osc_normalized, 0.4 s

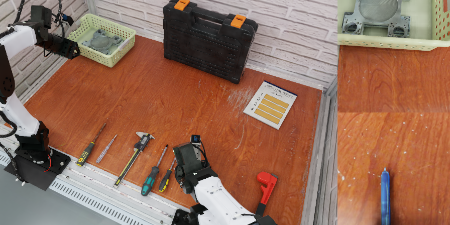R 178 -195 17, 58 17 -79, 30 -95 2, 40. L 378 413 154, 61 -1 -79, -1 -100 0, 65. Camera -236 -295 882, 55 25 -80, 42 -91 0

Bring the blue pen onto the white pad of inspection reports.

[0.003, 0.003, -0.032, -0.007, -0.007, -0.001, 0.13, 0.000, 0.000, 0.000, 0.000, 0.000, 0.000, -0.43]
